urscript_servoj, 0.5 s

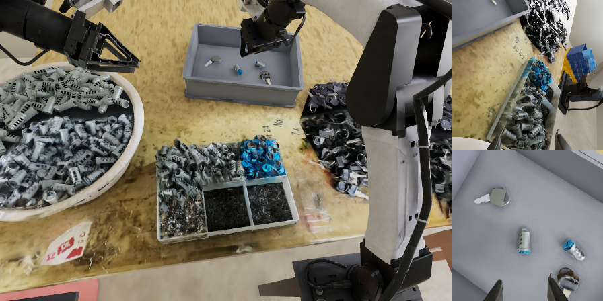R joints 11 135 125 -57 -9 -7, 539 -178 96, 36 23 -91, 35 -93 -10, 35. L joints -11 122 113 -76 61 24, 390 80 201, -12 -86 -49, -57 -34 75, 41. Camera 19 -27 523, 49 -11 -87, -13 -99 6
servoj([0.1954, 2.3568, 2.1855, -0.9966, -0.1505, -0.1138]) # right
rq_move(159) # right
servoj([-0.2006, 2.1367, 1.9796, -1.3203, 1.0690, 0.4235]) # left
rq_move(142) # left

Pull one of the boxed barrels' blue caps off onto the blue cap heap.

servoj([0.2036, 2.3812, 2.1766, -0.9517, -0.1720, -0.0949]) # right
rq_move(161) # right
servoj([-0.2052, 2.1503, 1.9968, -1.3196, 1.1028, 0.4439]) # left
rq_move(143) # left
